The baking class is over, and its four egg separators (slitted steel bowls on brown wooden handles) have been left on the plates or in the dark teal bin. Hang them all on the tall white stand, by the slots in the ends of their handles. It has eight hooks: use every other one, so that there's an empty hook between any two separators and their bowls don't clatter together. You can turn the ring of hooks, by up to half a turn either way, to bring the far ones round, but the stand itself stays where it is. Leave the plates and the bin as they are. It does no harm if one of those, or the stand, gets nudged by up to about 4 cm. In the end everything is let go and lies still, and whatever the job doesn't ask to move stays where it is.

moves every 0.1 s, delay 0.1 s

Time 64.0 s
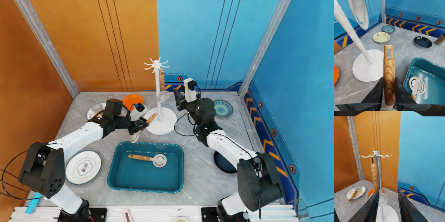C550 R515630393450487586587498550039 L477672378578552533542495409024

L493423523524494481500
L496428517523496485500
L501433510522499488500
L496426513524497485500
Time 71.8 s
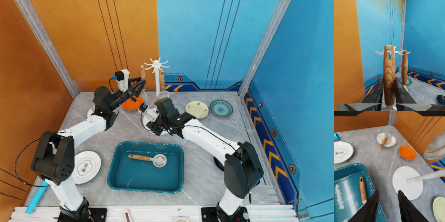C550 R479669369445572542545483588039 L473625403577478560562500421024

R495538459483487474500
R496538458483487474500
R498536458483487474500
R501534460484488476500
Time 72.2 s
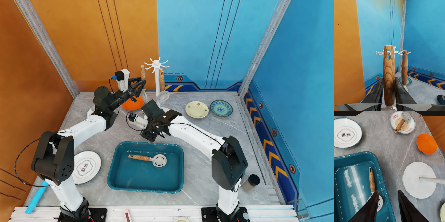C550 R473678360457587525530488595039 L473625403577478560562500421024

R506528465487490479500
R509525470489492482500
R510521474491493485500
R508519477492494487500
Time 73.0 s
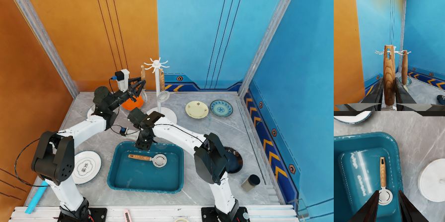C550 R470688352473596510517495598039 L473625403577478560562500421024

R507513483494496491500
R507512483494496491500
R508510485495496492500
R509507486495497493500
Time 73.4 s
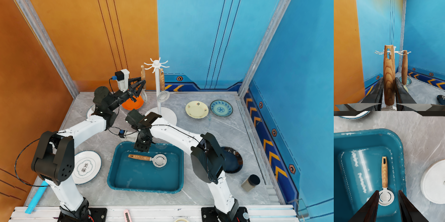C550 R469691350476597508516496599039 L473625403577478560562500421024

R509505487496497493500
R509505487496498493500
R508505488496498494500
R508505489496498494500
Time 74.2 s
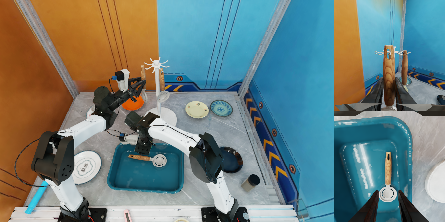C550 R472692347481598504513499599039 L473625403577478560562500421024

hold
hold
hold
R495514501501501496500
R491528501500502491500 L501501499
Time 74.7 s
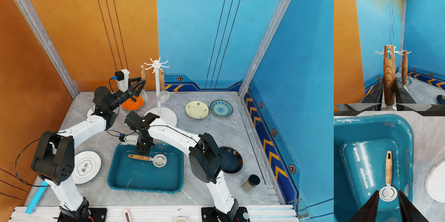C550 R471692347482598504513498599039 L473625403577478560562500421024

R491532501500503490500
R495534500500504490500
R501528501500505491500
R500521504501505494500
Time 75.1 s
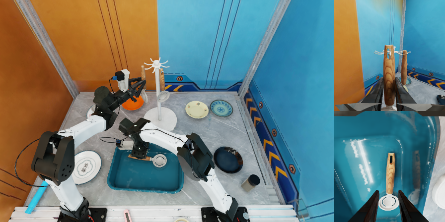C550 R468704347493600503512498599039 L473625403577478560562501421024

R500518504501504496500
R501516502501503498500
R500514502
R500514502
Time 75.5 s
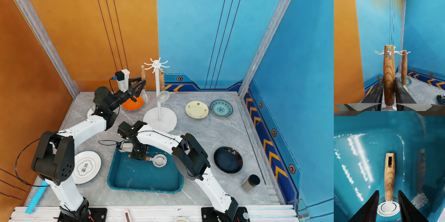C550 R468708348496600504513496599039 L473625403577478560562501421024

R502514500
R502515500
R502516499
R503517499
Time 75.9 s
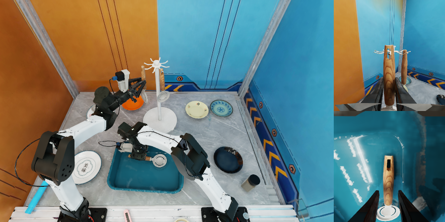C550 R467710348495600505513496599039 L473625403577479560562500421024

R503517498
R503514498
R503510499
R504508499
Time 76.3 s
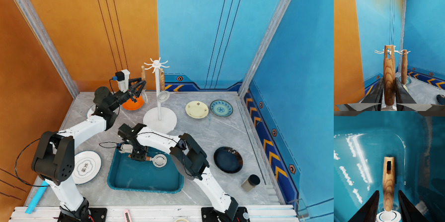C550 R467712348495600505513496599039 L473625403577479560562500421024

R504508498
R504508498
R505508498499502498500
R504506498
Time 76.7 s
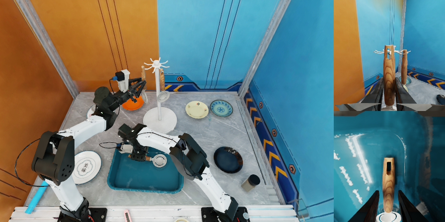C550 R467713348496600505514496599039 L473625403577479560562500421024

R503504499
R501502500
hold
hold
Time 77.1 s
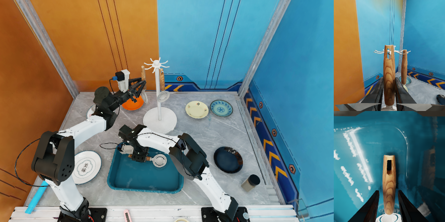C550 R468714348497600504515496599039 L473625403577479560562500421024

hold
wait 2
R500499500500500501495
R500499500500500501495
R500499500500500500490
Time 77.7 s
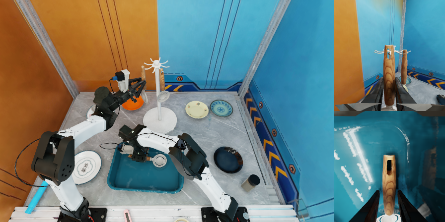C550 R468715348497600504515496599036 L473625403577479560562500421024

R500499500500500500490
R500499500500500500490
R500499500500500500490
R500499500500500500490
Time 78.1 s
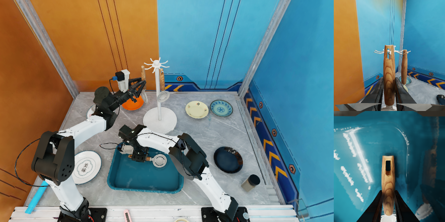C550 R468715348497600505515496599024 L473625403577479560562500421024

R500499500500500500495
R500499500500500500495
R501488499500500500495 L501499502
R501478499500500500505 L502499505
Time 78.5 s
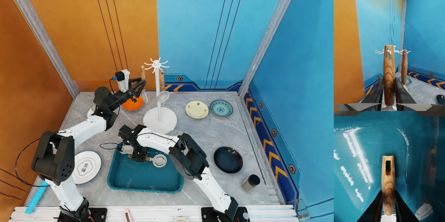C550 R468715348497600505515496599023 L473625403577479560562500421024

R501463499 L502499507
R499465501 L502499507
R499472501 L502499507
R502483499 L502500507
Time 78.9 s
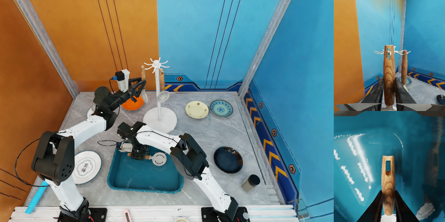C550 R468709348497600504515496599023 L473625403577478560562501421024

R502486499 L502501507
R500486500 L502503506
R498486501502500503500 L502506505
R497486502502500503500 L501507504
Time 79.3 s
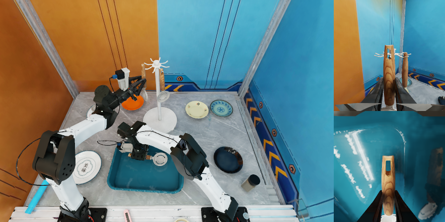C550 R469709347499600503515497599023 L474624404577478560562501421024

R497487502502500503500 L501503502
R497492502
R499497501 L500498499
hold
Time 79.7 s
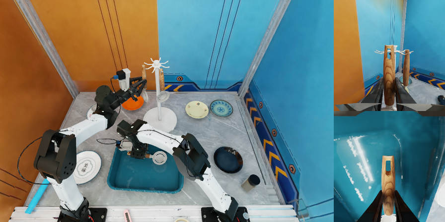C550 R468705348497600505515496599023 L474626405577479560562500421024

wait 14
R505489504499501504500 L502499500
R511476509498501509500 L504499501
R516463511497501513500 L507499502
R519455517498502518500 L508502505
R519454519498502521500 L509505507
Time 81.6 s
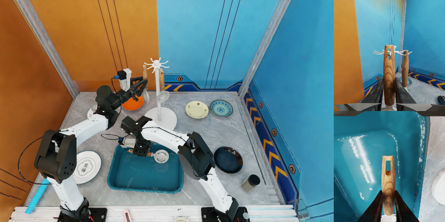C550 R473697351488599503518499598023 L475624404577478560562501421023

R514466513498501519500 L508510508
R511471513498500520500 L506513508
R509471515499501523500 L504511507
R505478512499500519500 L501507505
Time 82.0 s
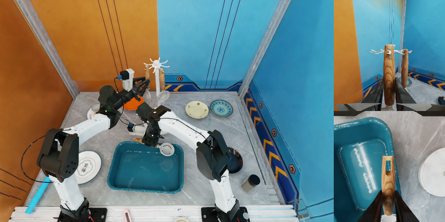C550 R480687356471596502523505597023 L477627405577479560562500421023

R505471516502501522500 L501504504501499500517
R503467519504501525500 L501503503501500500517
R506464521505501528500 L500503503501500500512
R508458527507502530500 L499505502
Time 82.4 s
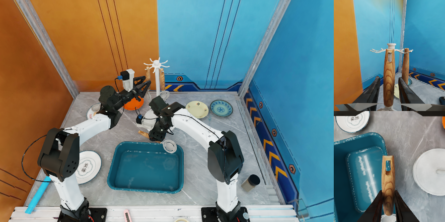C550 R485680361453588505527509596023 L477627405577479560562500422039

R506455530508502531500 L491505498
R504455529509501531500 L482506493
R498466521508499524500 L484508493
R499465520508499524500 L476502484497500502495
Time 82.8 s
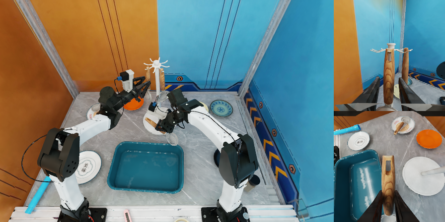C550 R490670369436576513531509595023 L476628405577479561562501422040

R501462522509500525500 L470491474498499502495
R502466520507500522500 L473488473498500502490
R507460523509500523500 L490483478494497505490
R507456524510499524500 L510488486488495509490
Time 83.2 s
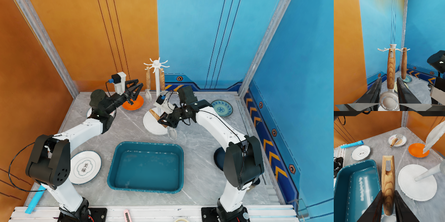C550 R493664375424563519532510594023 L468625399575479563564501423030

R506461520509499522500 L514499492485494510490
R509458522510499522500 L518496492484492512490
R510455522511498523500 L513497493483490513490
R510456520511497521500 L510498495484489513492
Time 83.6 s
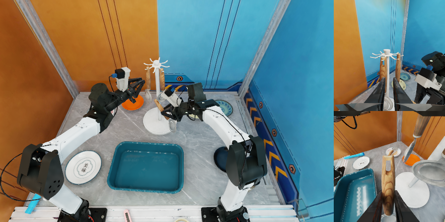C550 R498655382414545525533511594023 L475618396573493568568499427014

R514456521511496521500 L509498493484489513493
R516456521511495521500 L508500492483489514495
R517458522511495521500 L508501491483489514495
R520462524511493520500 L511504495484490514500
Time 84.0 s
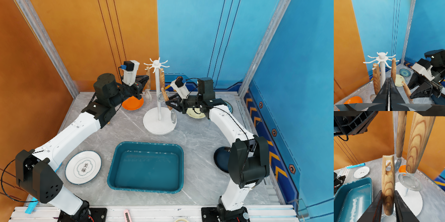C550 R504643389408526529532509594023 L481611392567507574574499433000

R522467526510491518500 L514512501483490514500
R524470527510490517500 L518522507482490515500
R518474520509492513500 L513532509483492513500
R515472516510491510500 L504535507486494511505
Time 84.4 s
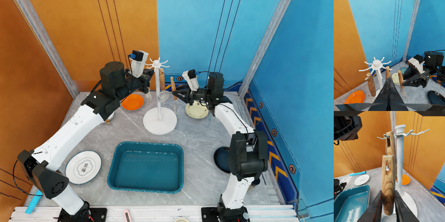C550 R511637396404511527528509596023 L487605392562516577578500438000

R512473514510490508500 L495530504489496508500
R514475517509491507500 L495519503493497505500
R515484517507493505500 L496512503496498503500
R514490515505494504500 L498510503497499502500
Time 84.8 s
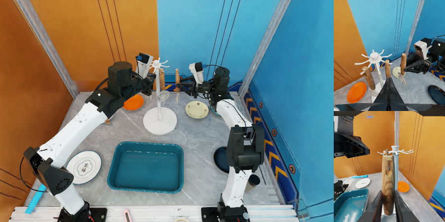C550 R515629401402500519519504598023 L487611392557527578581500441000

R511491513505495503500 L499510503497499501500
R508494510504496502500 L500507502
R503497508503498502500 L500505501
R499500508 L500501500
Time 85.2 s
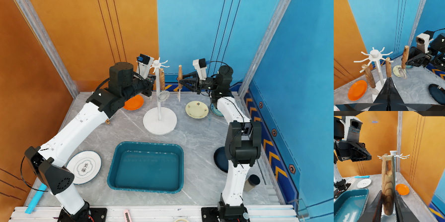C550 R517627403401497514514502599023 L487613393556530577581500441000

R495502509 L500499500
R493503510
R493504511
R494505511
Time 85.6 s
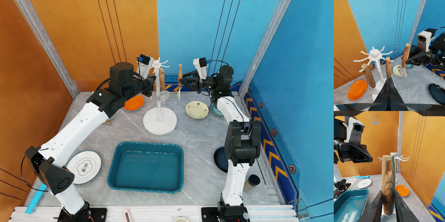C550 R517625403401497513513500599023 L487613393556530577581500441000

R495506511
R498508512
R499508512
R499508512
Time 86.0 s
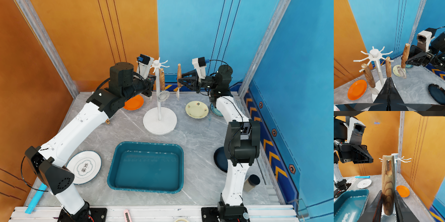C550 R516625403401497512512500599023 L487613393556530577581499441000

R499507512
R499506510
R499503507
R499500503
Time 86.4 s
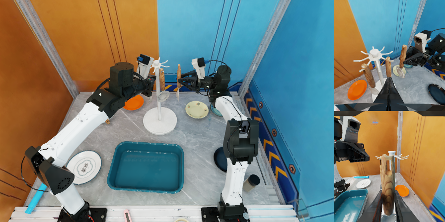C550 R516628405401496514514502599023 L487613393556530577581499441000

R499497500
R500498500
hold
hold
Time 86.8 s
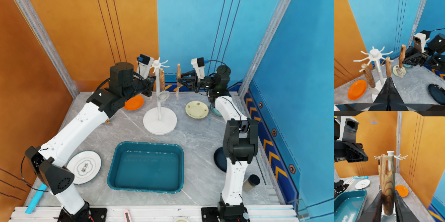C550 R515627406401496515515501599023 L487613393556530577581499441000

hold
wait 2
L504499505
L506498508
L508498511
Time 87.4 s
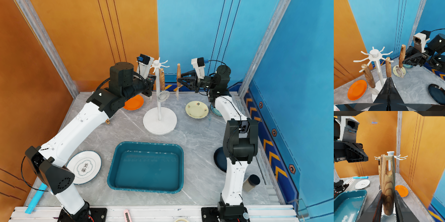C550 R515627406401496515515501599023 L488612394556529578581499441000

L505501508
L504504506
L503505505
L504504507
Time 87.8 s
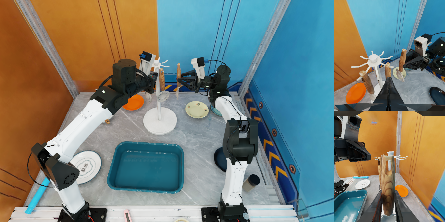C550 R515627406401496515515501599023 L490612396557527578581499441000

L505506508
L505507508
L503508505498501502500
L501507502
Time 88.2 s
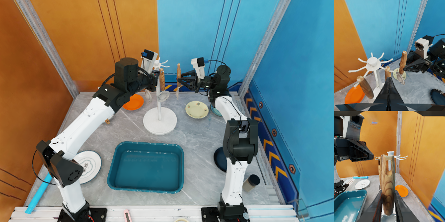C550 R515627406401496515515501599023 L492612399557527578581499441000

L500505500
L499504500
L499504500
L499504500
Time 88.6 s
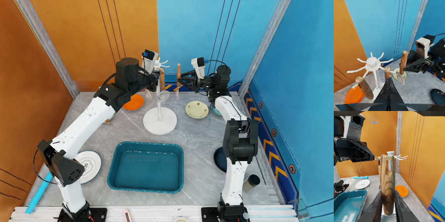C550 R515627406401496515515501599023 L492612399556528578581499441000

L499504501
L499503501
L499503501
L500502501
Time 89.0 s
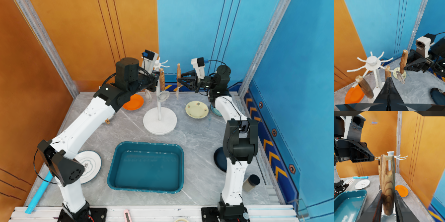C550 R515627406401496515515501599023 L491613399556529577581499441000

hold
hold
hold
hold
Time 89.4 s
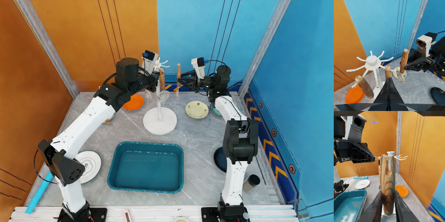C550 R515627406401496515515501599023 L491613399556530577581500441000

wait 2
L496499502500499500500
L492499505
L489499507500497500500
L487499508500497500500
L488501508500497500500
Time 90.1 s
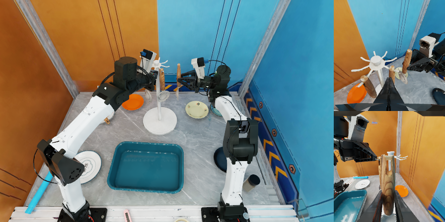C550 R515627406401496514514501599023 L489613400555529578582500442000

L488501507500497500500
L487501508500497500500
L487501508500496500500
L488500507500497500500
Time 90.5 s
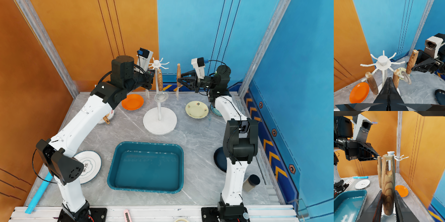C550 R515627406401496514514501599023 L485613403553529580583500445000

L490501506500497500500
L491501506
L492501505500497500500
L491501505
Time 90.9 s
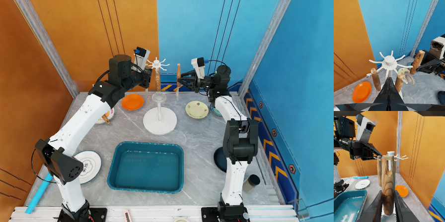C550 R515627406401496514514501599023 L482613404551529581584500447000

L491501505
L493501505
L495501503
L498501501
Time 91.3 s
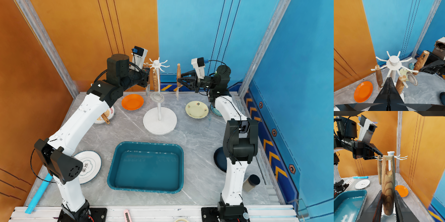C550 R515627406401496514514501599023 L480613405550529581585499448000

hold
hold
R495501502 L495500491
R490502505 L490500482
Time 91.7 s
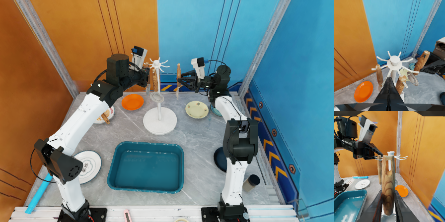C550 R515627406401496514514501599023 L480613405550530581585499448000

R485502507 L485499471
R482503509 L481487463503500498500
R481504510 L477475458506500497540
R482504511497502500500 L477472458507499496540
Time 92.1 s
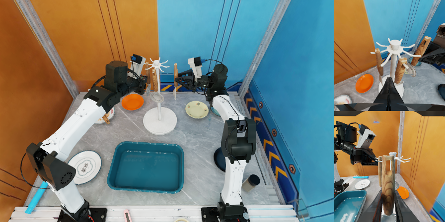C550 R511627406401496512512499599023 L476619397549536580585499448016

R488504510497503500500 L472486474502495496523
R493503509498503500500 L468504491496491497500
R498504508498503500500 L469515504492489498500
R499503507498503500500 L469527510488487499500
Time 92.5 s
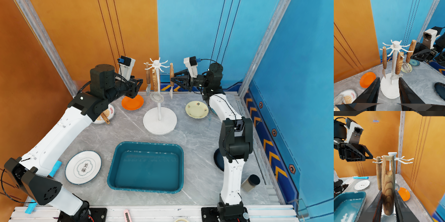C550 R508627407401496512512499599023 L468615392547533582587498451040

R499503506498503500500 L470532512485486499500
R499502506498503501500 L473533512485487499500
R499502505 L472537515484486499500
R499501503 L471534515484485499500
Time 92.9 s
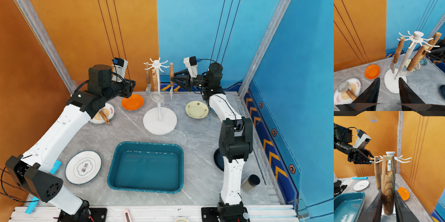C550 R508628408401496514514501599023 L458625397536545582593492464040

L473526513487486498500
L471526513487486498500
L470528512486485499500
L473527511487486499500
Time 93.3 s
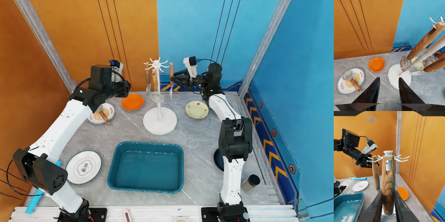C550 R507628409401496515515502599023 L450634402527555579596487477040

L472529511486485499500
L470532510485484499500
L472528508487485499500
L469531508486485499500
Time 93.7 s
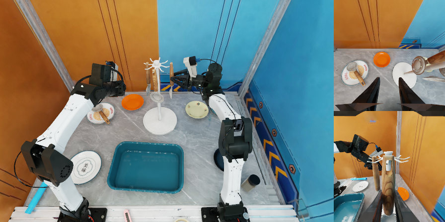C550 R507628409401496515515501599023 L442642407517564575598483492040

L468533506485484499500
L471528506487486499500
L470531505486485500500
L470533503485484500500
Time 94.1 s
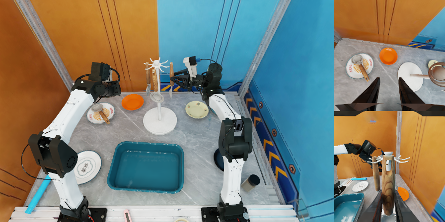C550 R507628409401496515515501599023 L433651411509573568598482506040

L472530502486485500500
L469533500485484500500
L467535499484483500500
L471531498486485500500
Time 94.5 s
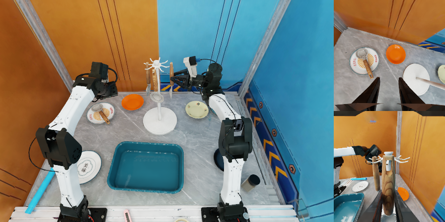C550 R507628409401496515515501599023 L424659414502580560596482521040

L469535496485484500500
L468537494484483500500
L471532494486484500500
L469535493485483500500
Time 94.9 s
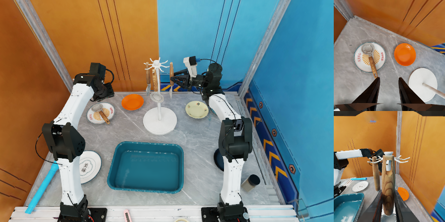C550 R507628409401496515515501599023 L416668416496586551592483536040

L469536490484483500500
L470533490485484500500
L474533488486486501500
L479530485488488501500
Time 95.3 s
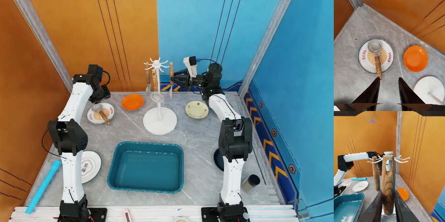C550 R507628409401496515515501599023 L407677417492591541585486550040

L484524486490490501500
L487520488492492502500
L488522488491493502500
L489523488491493502500
